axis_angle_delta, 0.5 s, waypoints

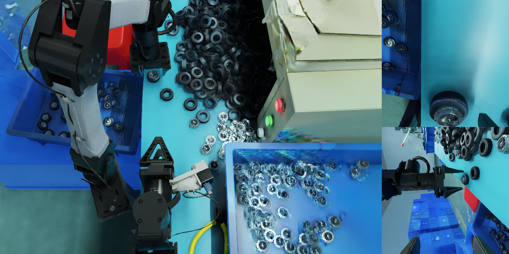R 154 208 132, 34 92 -20, -7 -18 -98, 53. L 213 470 28, -3 -3 -100, 97 -24 -2, 59. Camera 142 -8 744, 14 36 -92, 93 -37 0

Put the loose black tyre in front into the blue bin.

right position: 0.0 0.0 0.0; gripper: 5.2
left position: -0.1 -0.2 -1.3; rotation: 0.62 -0.79 0.00 1.4; gripper: 6.0
